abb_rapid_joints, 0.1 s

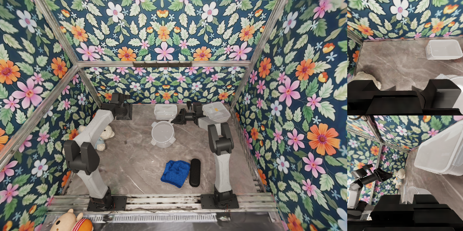R joints 10 128 88 10 -66 44, 455 -54 133, 19 96 -21, 26 -25 -93, 4. L joints -9 106 98 -44 -4 -5, 454 242 179, 61 -2 -79, -4 -100 -1, 45. Camera -115 -54 906, 63 -1 -77, -1 -100 0
T_ROB_R: MoveAbsJ [10.1,128.3,87.6,10.0,-65.8,43.5], vmax, fine, tool0;
T_ROB_R: g_MoveTo 3.7;
T_ROB_L: MoveAbsJ [-8.7,106.2,97.6,-44.1,-4.2,-5.2], vmax, fine, tool0;
T_ROB_L: g_MoveTo 44.8;

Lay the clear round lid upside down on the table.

T_ROB_R: MoveAbsJ [10.3,129.1,87.5,9.9,-64.3,43.4], vmax, fine, tool0;
T_ROB_R: g_MoveTo 0.0;
T_ROB_L: MoveAbsJ [-7.4,105.9,100.1,-43.5,-3.8,-4.8], vmax, fine, tool0;
T_ROB_L: g_MoveTo 45.8;
